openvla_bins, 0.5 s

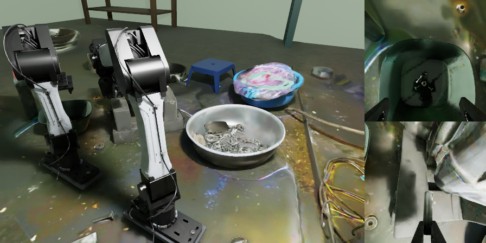R -233 -104 869, -2 29 96, 92 -37 13, 11. L -513 -119 948, -20 44 88, 93 -20 31, 87. Camera 565, 0 -86 -52

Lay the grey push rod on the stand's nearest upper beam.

104 125 158 129 128 127 14 128 128 128 128 128 128 235
